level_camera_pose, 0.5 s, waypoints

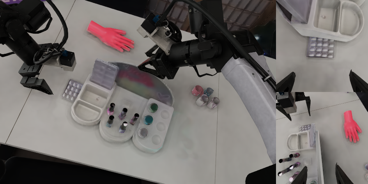R 134 514 378, -59 75 29, 45 1 89, 46. L -106 651 376, 52 84 -14, -22 -3 -98, 92. Camera 711, 19 86 47, 98 -21 0
R534629344441575529545501589046 L473663344552584486478497402092

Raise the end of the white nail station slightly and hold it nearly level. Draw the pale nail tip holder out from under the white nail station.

R529628345437573526538500592046 L478662344555581482470500404092
